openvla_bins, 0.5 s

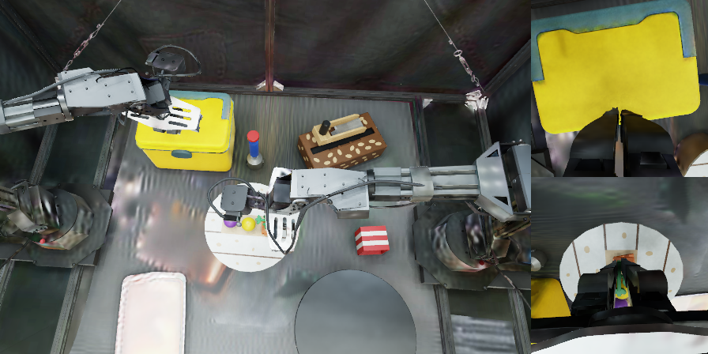R 22 90 732, -16 36 92, -9 92 -37, 3. L -194 -106 777, 7 8 99, 98 20 -8, 0. Camera 871, 0 -37 -93

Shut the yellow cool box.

128 128 128 128 128 128 0 128 128 128 128 128 128 0
